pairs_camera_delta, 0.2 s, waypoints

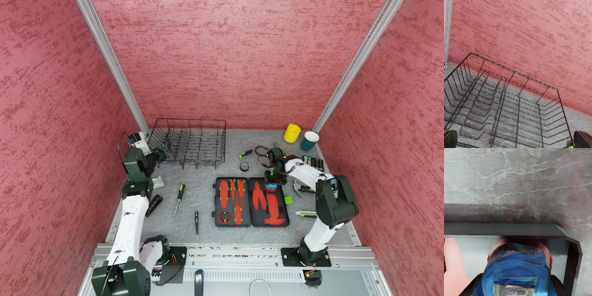R 263 183 946, -1 49 87, 100 1 0, 54. L -273 -14 758, 5 -64 77, 90 -30 -30, 99. Camera 898, 1 -62 -78

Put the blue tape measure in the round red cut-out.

R: position x=+1 y=+10 z=+13 rotation rx=-2.4 ry=+0.3 rz=-0.3 grip=-41 | L: position x=+0 y=+0 z=+0
